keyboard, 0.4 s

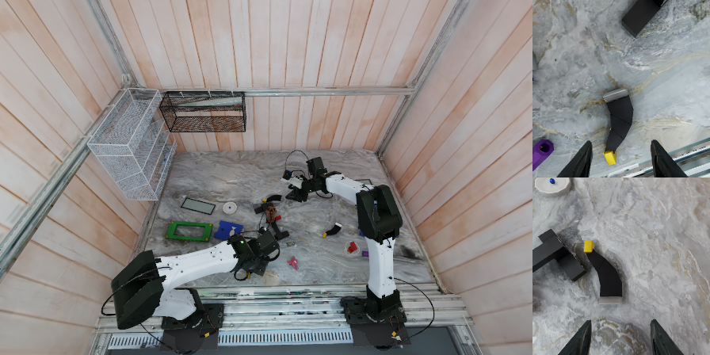R 100 824 581, -66 72 24, 30 -4 95, 51. L -42 822 270, 10 96 25, 93 0 -38, 52. Camera 880, 0 78 63, 100 0 0

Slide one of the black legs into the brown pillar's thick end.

L> x1
